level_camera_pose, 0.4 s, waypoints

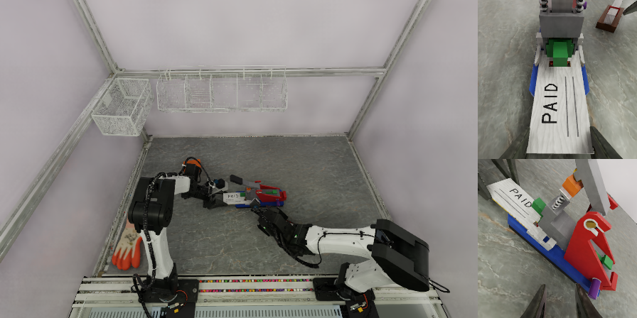R 96 794 379, -23 55 80, 71 -47 53, 30. L -70 846 460, 84 53 3, 5 -1 -100, 55. Camera 881, -1 78 63, 100 1 0
R524698345477555580571453553030 L483711365584553503505499400055

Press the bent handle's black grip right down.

R524698345477555580571453553031 L471708364585553503505499400052
